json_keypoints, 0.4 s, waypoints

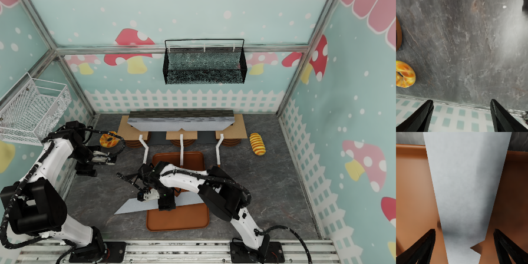R 199 52 28, 0 -1 -100, 99 14 0, 78. L 309 366 131, 16 0 -99, -99 -1 -16, 78. Camera -119 -75 894, 63 0 -78, 0 -100 0
{"right": {"points": [198.4, 53.3, 148.1, 150.1, 44.9, 28.1, 247.1, 59.0, 28.1]}, "left": {"points": [290.6, 365.2, 249.1, 261.0, 365.0, 123.0, 357.6, 366.2, 138.2]}}

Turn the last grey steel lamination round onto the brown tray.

{"right": {"points": [198.4, 53.6, 148.3, 161.8, 46.5, 28.3, 235.2, 57.1, 28.2]}, "left": {"points": [290.4, 365.0, 249.1, 261.1, 364.9, 122.9, 357.4, 366.3, 138.3]}}
